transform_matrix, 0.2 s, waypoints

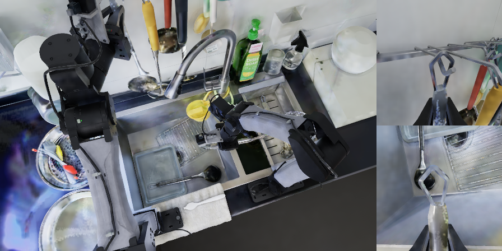R 203 -90 12, -9 19 -98, 99 -12 -12, 22. L 418 129 530, 86 -51 2, -51 -86 3, 16. Camera 7 103 908, 33 -10 -94, -30 -96 0
right matrix: 0.138 0.986 -0.093 0.203 0.974 -0.118 0.192 -0.090 0.178 -0.117 -0.977 0.012; gripper: 0.022
left matrix: 0.000 -0.510 0.860 0.418 0.032 -0.860 -0.510 0.129 0.999 0.028 0.016 0.530; gripper: 0.016

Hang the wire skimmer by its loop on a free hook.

right matrix: 0.138 0.986 -0.093 0.203 0.974 -0.118 0.192 -0.090 0.178 -0.117 -0.977 0.013; gripper: 0.000
left matrix: 0.019 -0.515 0.857 0.415 0.030 -0.856 -0.515 0.130 0.999 0.036 -0.001 0.521; gripper: 0.000
